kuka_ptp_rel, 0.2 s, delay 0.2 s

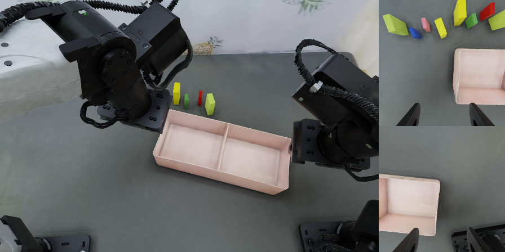R joints 44 62 52 -73 11 55, 149 -208 134, 21 -5 -98, -20 -98 0, 59. L joints -47 89 73 -63 -8 -30, 229 96 139, 22 -5 -97, -29 -96 -2, 60. Camera -2 33 571, 43 -5 -90, -5 -100 3

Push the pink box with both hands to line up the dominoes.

R: PTP_REL {A1 0.04, A2 0.08, A3 -1.13, A4 1.48, A5 -0.29, A6 0.42}
R: GRIP(56.2)
L: PTP_REL {A1 -0.41, A2 0.66, A3 -0.79, A4 1.29, A5 -0.08, A6 -0.03}
L: GRIP(57.0)
